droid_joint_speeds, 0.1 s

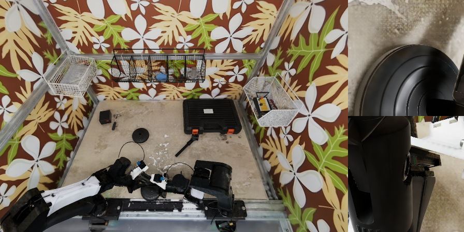R joints 70 108 15 82 -10 -1, 100 65 78, 17 96 -22, 98 -18 -3, 34. L joints -39 59 11 -9 33 -5, 106 101 34, 0 -71 -70, -70 -50 51, 0. Camera -101 -70 889, 62 2 -79, 1 -100 -2

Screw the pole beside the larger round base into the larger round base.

[-0.08, -0.02, 0.05, -0.09, -0.36, -0.04, 1.00, -0.02, 0.00, -0.01, 0.01, -0.03, -0.02, 1.00]
